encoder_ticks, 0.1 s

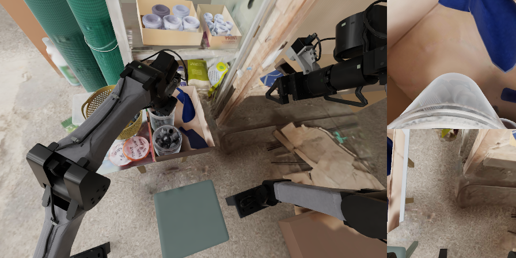R joints -12 76 99 -85 -5 -11, 272 -369 308, 47 -1 -88, 0 -100 1, 92. L joints -42 142 144 -70 0 3, 415 -49 117, 27 -24 -93, -72 -70 -3, 29. Camera 79 27 623, 38 -27 -88, -31 -94 16
1909,2911,3171,1083,1995,1926,92,1567,3662,3686,1250,2049,2085,29

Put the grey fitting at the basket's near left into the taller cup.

1909,2911,3171,1083,1995,1926,92,1571,3659,3693,1265,2049,2083,41
